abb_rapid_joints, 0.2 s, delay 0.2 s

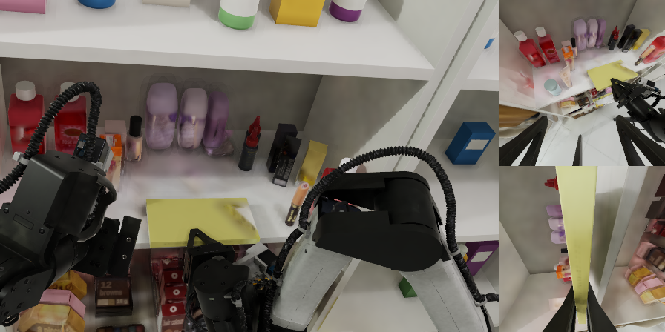R joints 70 132 47 66 64 107, 284 31 34, 99 8 -14, -14 -2 -99, 12. L joints -39 30 31 -37 -14 -10, 201 199 179, 75 -31 -58, -38 -93 0, 94. Camera -250 209 703, 69 -30 -66, -22 -95 21
T_ROB_R: MoveAbsJ [70.3,132.3,47.2,65.9,64.1,107.1], vmax, fine, tool0;
T_ROB_R: g_MoveTo 11.8;
T_ROB_L: MoveAbsJ [-39.1,30.2,30.9,-37.4,-13.9,-9.9], vmax, fine, tool0;
T_ROB_L: g_MoveTo 94.0;

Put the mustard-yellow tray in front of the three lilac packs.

T_ROB_R: MoveAbsJ [69.7,135.3,48.1,67.2,63.3,107.2], vmax, fine, tool0;
T_ROB_R: g_MoveTo 0.0;
